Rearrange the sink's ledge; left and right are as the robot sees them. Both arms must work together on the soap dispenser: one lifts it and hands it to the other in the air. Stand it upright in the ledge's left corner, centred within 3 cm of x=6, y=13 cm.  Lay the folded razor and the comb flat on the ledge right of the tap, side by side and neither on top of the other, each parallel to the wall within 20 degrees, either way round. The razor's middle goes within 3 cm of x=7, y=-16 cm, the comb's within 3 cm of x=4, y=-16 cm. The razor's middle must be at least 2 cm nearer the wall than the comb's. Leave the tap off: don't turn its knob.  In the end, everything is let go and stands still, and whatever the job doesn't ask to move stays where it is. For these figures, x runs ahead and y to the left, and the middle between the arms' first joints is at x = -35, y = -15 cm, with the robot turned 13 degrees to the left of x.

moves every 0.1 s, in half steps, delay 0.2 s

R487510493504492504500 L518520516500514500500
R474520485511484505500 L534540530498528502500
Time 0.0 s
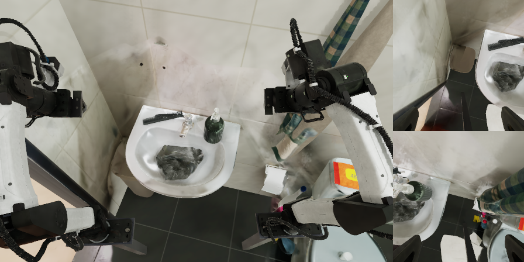C559 R561635353500588547600499503094 L411634350499587549600500502094

R474516485513484507500 L534538532500530502500
R460508486523474509500 L541536544504536502494
R449508496532468515500 L546536553506542501494
R451512497528470513500 L546534549506540499500
R447514512530466515491 L550540553504542500500
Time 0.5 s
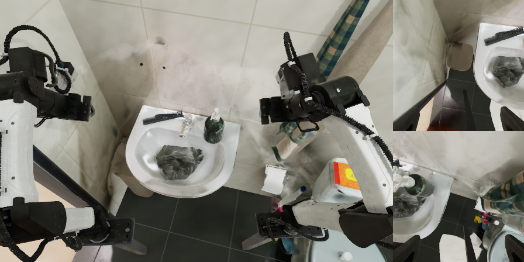C559 R558643349494587548599500511094 L416642353504589545599502487089

R441516529534464516491 L553542556506546499500
R445514528530466515500 L550534549506542499500
R439512533534464516493 L552540550506544497493
R434508542538460518493 L556542552506546497493
R442504535536464516500 L552536546506542497500
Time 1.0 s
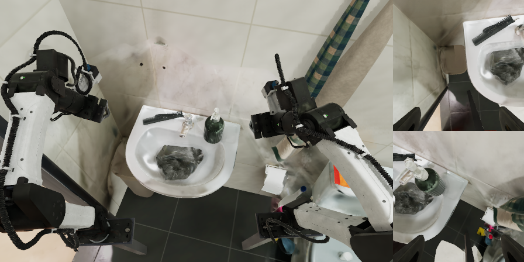C559 R551654350481582554596504528082 L423652361513590541594502465086

R436502537536462518492 L556542548504544498500
R430502542540458520492 L558544550506546497500
R440498535536462518500 L553538542504542496500
R438500535538462520494 L555544542504544496493
R432498542543460521494 L558548546504546496493
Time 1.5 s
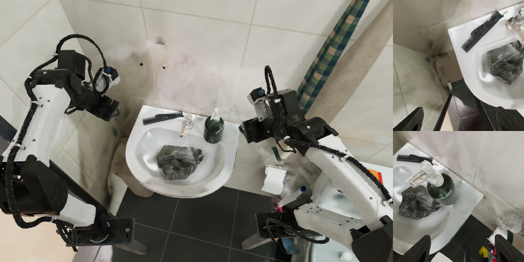C559 R542665354465575556588507546071 L431661369522591536583503444082

R442498537538464518500 L555538540504542496500
R440502543536462518500 L557542542504544496500
R439500551540460520500 L560538546506548495500
R447498546536464516500 L553526544507542495500
R452494540534466516494 L558526550507544495493
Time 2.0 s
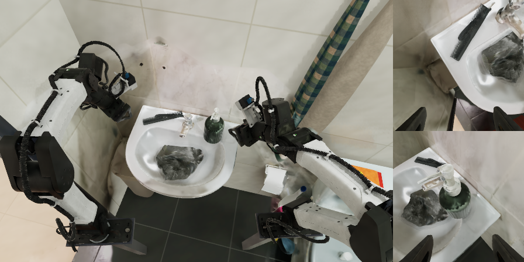C559 R533672359448564557577507563066 L438673375528592527568501427076

R454480539536468516494 L562524553507548493493
R461478533532474515500 L556518548507542493500
R472478521525480511500 L558530546505544493500
R481472512521486508500 L559538542503544494500
R487472510517490506500 L555532540503542494500
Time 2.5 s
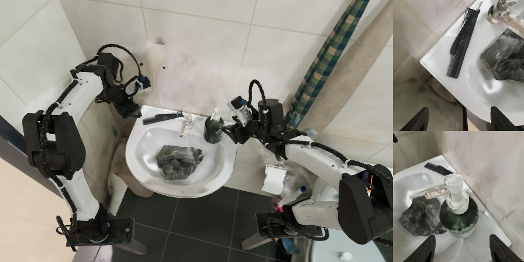C559 R528677365437555555568504574060 L446682383533592520550501413070

R489478507513492505500 L550546529503536492494
R491482505511492505500 L540550520501530492494
R493482505511494505500 L536548518503524492500
R494486505508494503500 L534548516501522492500
R496492502506496501500 L532536513501518492500
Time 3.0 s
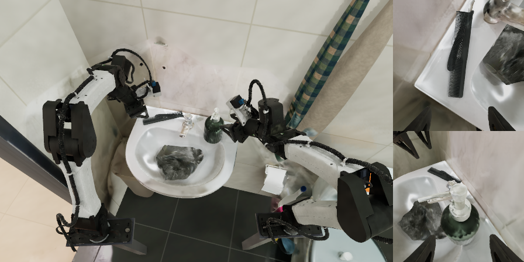C559 R526675366434551555565502576060 L451692388535593513533501406064

L527530507501514492500
L525526503501510492500
L522526500501510492500
L521532494497508490500
R500504498 L519534490495508491500
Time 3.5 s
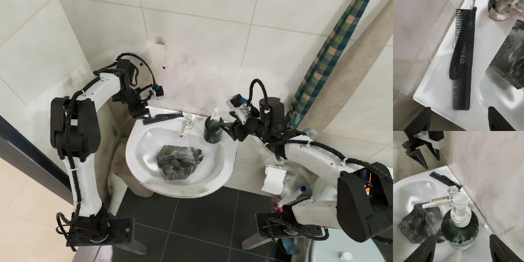C559 R526673366433548556564500577060 L453697391536592515529504404064

L519532490495508493500
L519534490493508493500
L519530490493508493500
L519524490493506493500
L519520488493506493500
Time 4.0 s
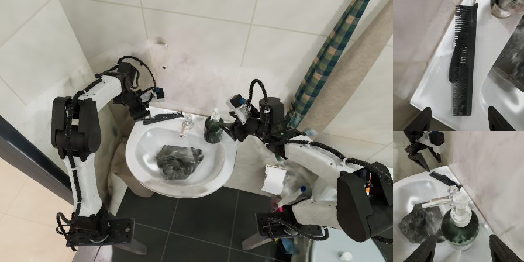C559 R526673366433549556564500577060 L453700391536592515528504404064

L519516488493506493500
L519516486493506493500
L519516486493506493500
L515514486493506493500
L511510491495504494500
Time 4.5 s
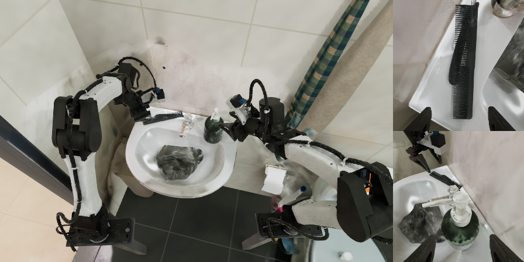C559 R526673366433549556564500577060 L454702391538592514528503404064

L505504493
L502500496
hold
hold
hold
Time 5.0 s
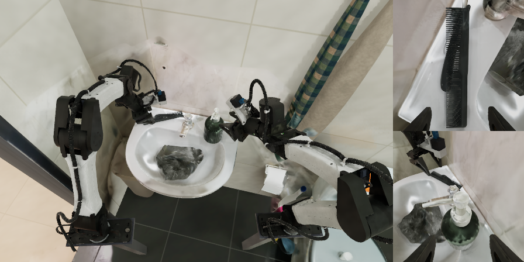C559 R526673366433549556564500577060 L455703390540591511526500403064

R498504504 L498502500
R495508509 L498506500
R493508511 L498508502
R489504513 L498510502
R485496514 L498510504
R484492516504502504500 L498512504
R482492518506502503500 L496514504
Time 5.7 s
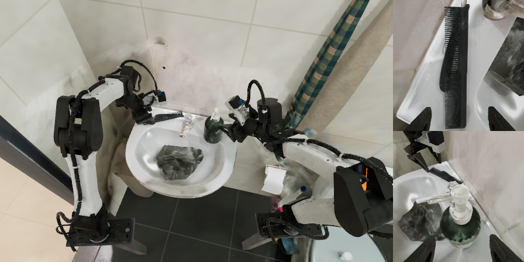C559 R525677366433551554563502577060 L455704389540591511526500403064

R482490520506502503500 L496514504
R482488520506502503500 L497514506
R482484522506502503500 L497512506
R483482524508502503500 L497512506
R483478524509502505500 L497512506
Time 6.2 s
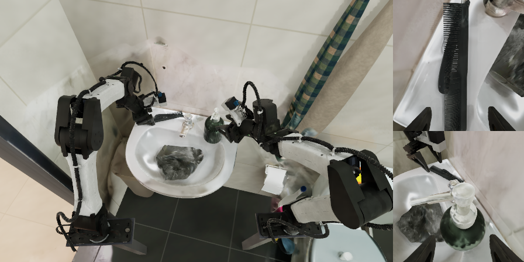C559 R523680367433552553564503577060 L455706389540591510525500403064

R481476526511502505500 L497512506
R479474529511502505500 L497514506
R479474529511502505500 L496514504
R477472531511502505500 L496514504
R478470533513502507500 L496514504
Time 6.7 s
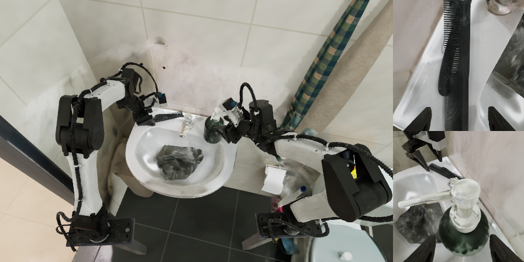C559 R522683368434554552564503577060 L455707390540591511525500403064

R478468533513502507500 L496512504
R477470531511502505500 L496512504
R475470531511502505500 L496512504
R477470531511502505500 L497512506
R481470528511502505500 L496514504
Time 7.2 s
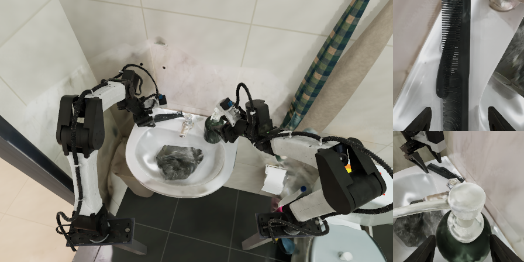C559 R519684370434553553564503577060 L455709390540591511525500403064

R487468526511502505500 L494516505
R486466522511502507500 L494518505
R486466522511500507500 L496518504
R488468519511500505500 L497518506
R488470519509500505500 L494520505
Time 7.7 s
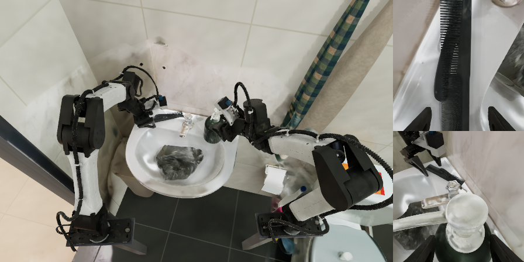C559 R519684371434553553564502577060 L455711390540591511525500403064

R500500500500500500500 L500500500500500500500
R500500500500500500500 L500500500
R502508496
R502508496
R500504498
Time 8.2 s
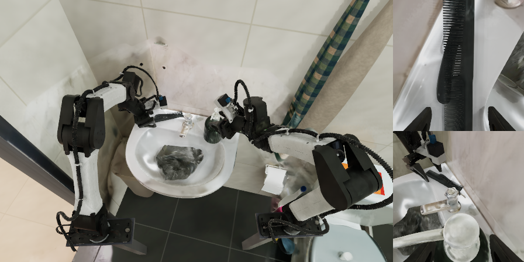C559 R518682373433550555564501577060 L456711390541591512525501403064

R498498502500502500500
hold
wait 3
R500498502500500500460 L500504502500500500460
R498498500500500500460 L500506502500500500460
R500500500500500500460 L498506500500500500460
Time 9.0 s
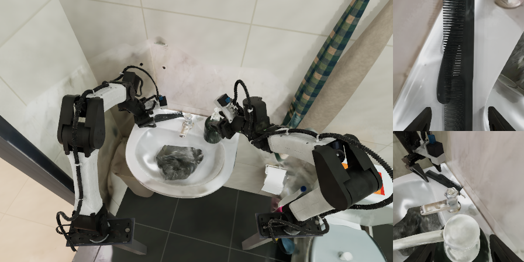C559 R517682373433550555564501576040 L456711391541590512525501403044

R500500500500500500467 L496506500500500502470
R500500500500498500467 L496506500500500502471
R500500498500498500467 L496506500500500502471
L496506500
L496506500
L498506500
L496506500
L496506500
L498506500
R503460492500496500490 L499466506506498501490
R506420483502494502490 L500426514510498501490
R503390455502484502490 L495382511512504501490
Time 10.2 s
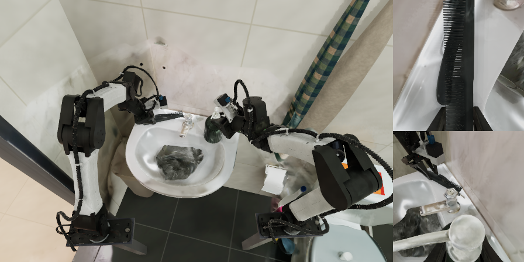C559 R517681373434551555565501576033 L456711391542590512525501403031

R498360432507474505490 L493340507514508500490
R490366449515474510490 L492354503516508500490
R481392442517470512490 L499352492516508500490
R478434430515468512490 L504354483516512500490
R478460410509466509490 L508354481514514500490
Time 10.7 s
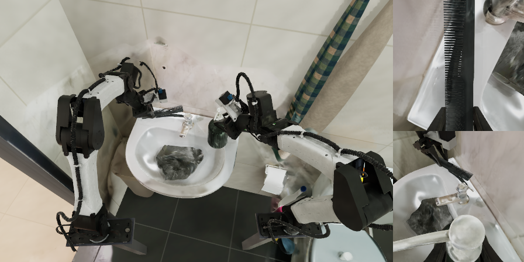C559 R519671365432557547559504580033 L456698392542590512520504402031

R472462396509462511490 L532376476516516500490
R467458389512458513490 L557402467516516500490
R465454389514458515490 L576424461514518500490
R473452421514468517490 L555438472512512501490
R471450437514470517490 L550446476512508501490
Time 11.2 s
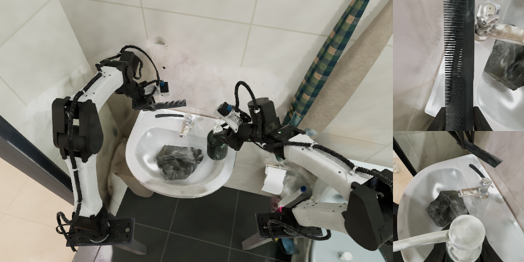C559 R517672349427559534546506589033 L464687390543590512509508401031

R468450449516472518490 L554448480514506500490
R462448446518468518490 L566450478514506500490
R467448453516472518490 L555448484514502498490
R476448466516478518490 L559454491514502498490
R485450478514484519490 L561460501516500498490
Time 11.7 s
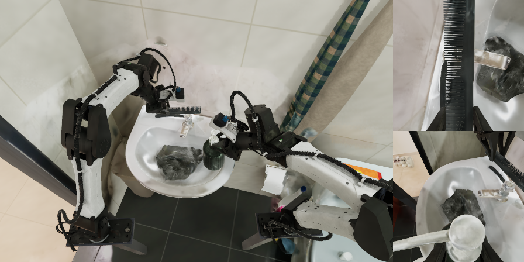C559 R512671340422558525535506594033 L478687383543590507498508400031

R488452483514488519490 L569466506516502498490
R488450483514488519490 L583464505518504498490
R488452483514488517490 L591466504518506496490
R488454485514488517490 L589470502516504496490
R489468491512490513490 L559470509514498496490
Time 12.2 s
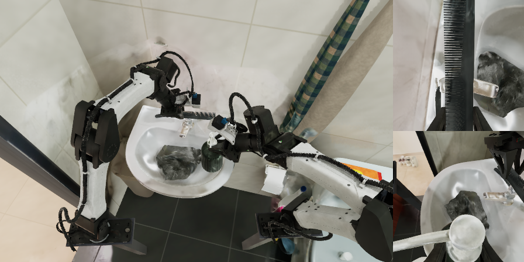C559 R512669339421556524532505594033 L492686380543590506490512401031

R490482497507494509490 L559470509514498496490
R494490503504498504490 L565468507516500496490
R496494504 L581470505516502496490
R498496504 L576496497514504498490
R498496504 L560522495510502501490
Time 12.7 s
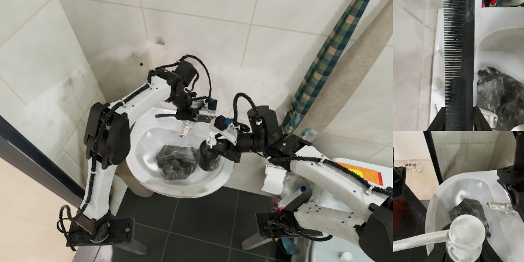C559 R511665337417551522528503596033 L505687377543590506483515403031

R499496506 L538536500506498501490
R501498506 L519550512508496501490
R500498504 L508558517508494499490
R500498504 L504554520508494499490
R500500504 L506542521510496497490
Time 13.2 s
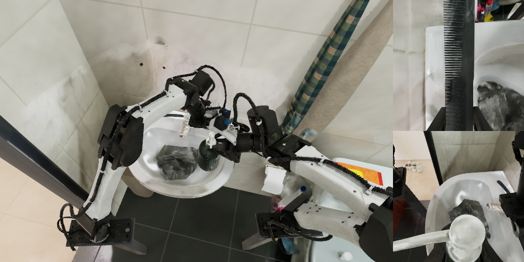C559 R510665337417550522528503596033 L513698373541591504477514404031

R500498504 L509520523511496495490
R500498504 L506510521511496495490
R500498504 L504508522509496495490
R500498504 L502510520510496497490
R500498504 L500512516508496497490
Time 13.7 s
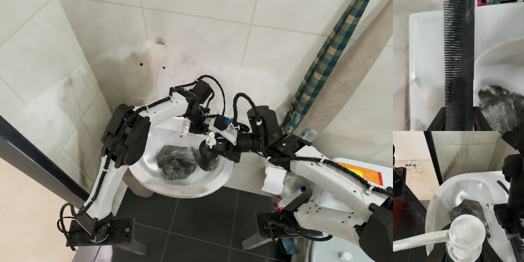C559 R510665337417550522528503596033 L514706374541591504477515404031

R500498504 L500510514508496497490
R500498504 L500508516508496497490
L500506516508496497490
L500504516508496497490
L500500514508496497490
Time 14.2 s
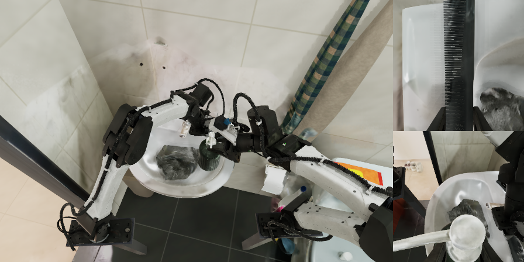C559 R510665337417551523528503596033 L514710374542591505477516404031

L498496514506496499490
L497496512506496499490
L495496511
L497496510
L495496511
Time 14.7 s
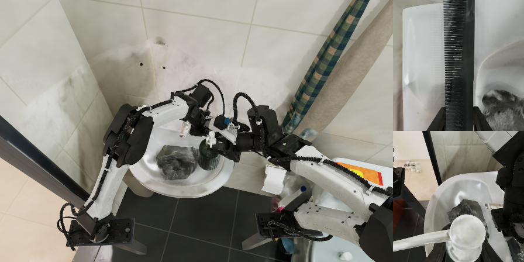C559 R510664338417550523528502596033 L514711375543590506477517404031

L495496509
L495496507
L497496506
L497496506502498502516
L497496506502498502516
L497496506504498502514
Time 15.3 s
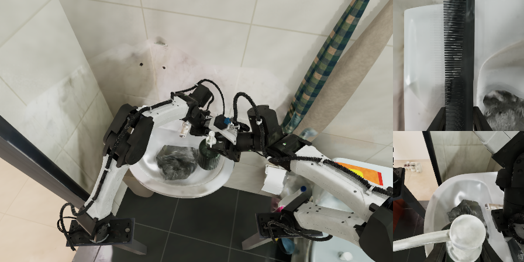C559 R510664338417550524528502596033 L515711375543590506477518404031

L498494504
L500492502
L504490502
L507446507505500493500
L511404511509500491500
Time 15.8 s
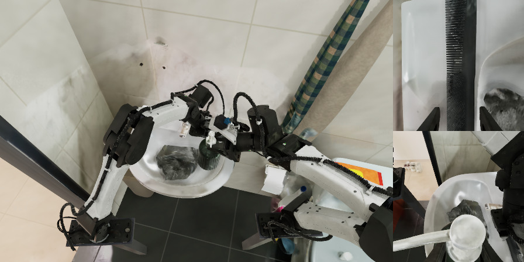C559 R510664338417550523528502596033 L514712376541591508478518404045

L511360505507498491500
L510316501507496489500
L508334499507496489506
L478356486499488492506
L451392475486482498500
L428424488483474496507
L415436512487470489507
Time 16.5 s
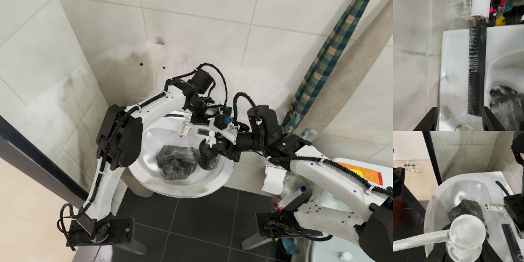C559 R510664338417550523528502596033 L514691377545589512481523404050

L416440524492470483500
L418452521492472481510
L428458518492474479510
L434460520491474477505
L459454515496482478500
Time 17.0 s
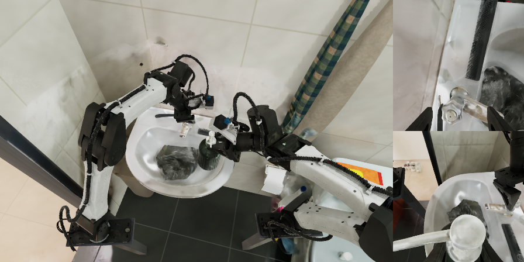C559 R510664338417550523528502596033 L495688381542589514502515401066

L458452517498482478510
L451452516498482478510
L438454517498478478505
L451454516500482480500
L457470515498482480505
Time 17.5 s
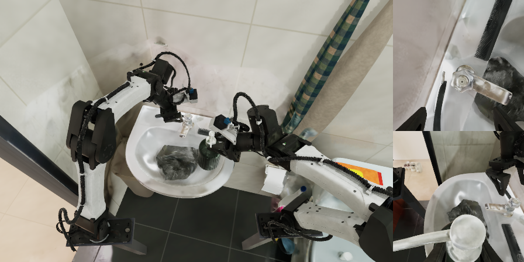C559 R510664338417550523528502596033 L482689386544588516517509402076

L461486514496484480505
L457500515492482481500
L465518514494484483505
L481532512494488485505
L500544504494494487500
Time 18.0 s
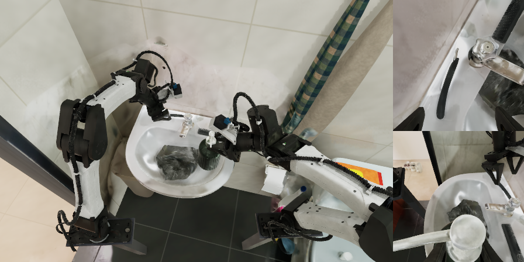C559 R510664338417550523528502596033 L470692390546587519531504405082

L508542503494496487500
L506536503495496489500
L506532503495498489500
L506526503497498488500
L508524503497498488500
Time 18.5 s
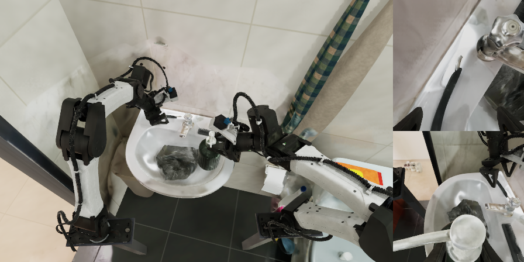C559 R510664338417550523528502596033 L469700390546587519534502406085

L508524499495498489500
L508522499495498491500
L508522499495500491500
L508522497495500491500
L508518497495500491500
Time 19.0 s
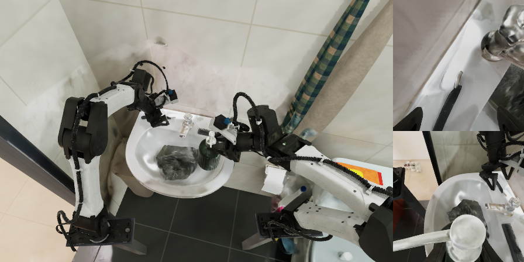C559 R510664338417550523528502596033 L469704391547586519535502406085

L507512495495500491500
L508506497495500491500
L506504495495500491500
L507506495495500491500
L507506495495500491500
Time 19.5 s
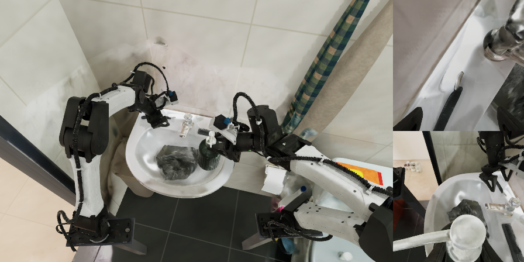C559 R510664338417550523528502596033 L469706391547586520535502406085

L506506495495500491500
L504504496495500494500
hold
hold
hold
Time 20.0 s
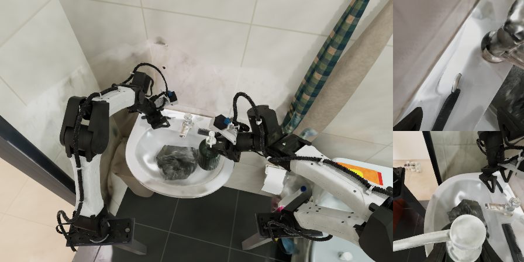C559 R510664338417550523528502596033 L469707391550585518535499406085

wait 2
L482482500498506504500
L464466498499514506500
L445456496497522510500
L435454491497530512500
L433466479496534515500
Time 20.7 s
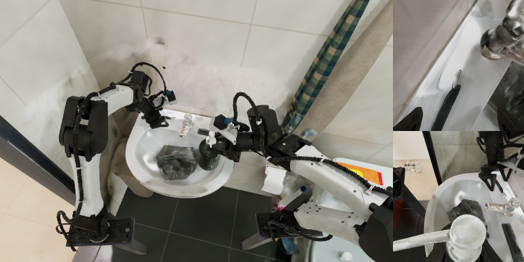C559 R510664338417550523528502596033 L466704392550585516533499405085

L442482466492534515500
L456492463489530513500
L472506469491524509500
L485514476495518507500
L492518483497512506500
